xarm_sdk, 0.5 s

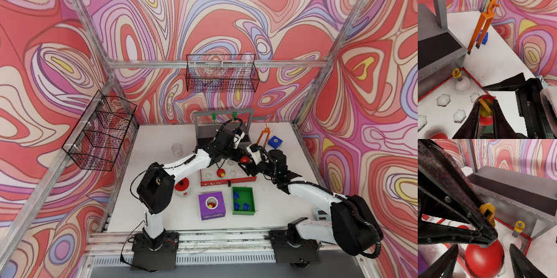R 328 -118 157, 65 63 -43, 67 -74 -9, 69. L 346 -103 197, 35 -73 -58, -65 -64 41, 18. Camera -140 69 891, 64 -1 -77, -2 -100 -1
right.set_servo_cartesian([328.3, -117.8, 156.8, -168.3, -64.2, 31.4])
right.set_gripper_position(610)
left.set_servo_cartesian([345.9, -103.2, 197.1, 144.5, -44.7, -18.9])
left.set_gripper_position(163)

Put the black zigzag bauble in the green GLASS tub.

right.set_servo_cartesian([329.1, -118.1, 157.4, -168.4, -64.5, 31.3])
right.set_gripper_position(568)
left.set_gripper_position(146)
